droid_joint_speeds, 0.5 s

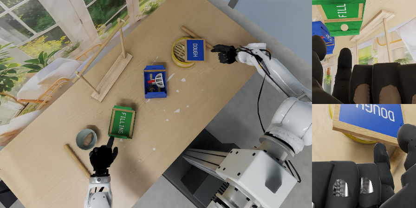R joints -119 -51 115 -99 92 44 -34, 383 -475 115, 100 9 -1, 1 -1 100, 21, tips -3 -136 176, 2 -177 181, 3 -140 115, 13 -136 104, 23 -130 90. L joints 49 -8 -14 -99 35 -18 30, 421 249 208, -6 -59 -81, 92 -34 18, 22, tips -25 136 181, -24 178 184, -9 137 114, 2 136 103, 13 133 91. Camera 287 129 1130, 12 -16 -98, -75 -66 1

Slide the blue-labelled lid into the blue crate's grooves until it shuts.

[0.12, 0.03, -0.35, 0.28, -0.22, -0.41, 0.35, 0.75, 0.000, 0.000, 0.000, 0.000, 0.000, 0.000, 0.000, 0.000, 0.000, 0.000, 0.000, 0.000, 0.000, 0.000, 0.000, 0.00, 0.00, 0.00, 0.00, 0.00, 0.00, 0.00, 0.75, 0.000, 0.000, 0.000, 0.000, 0.000, 0.000, 0.000, 0.000, 0.000, 0.000, 0.000, 0.000, 0.000, 0.000, 0.000]
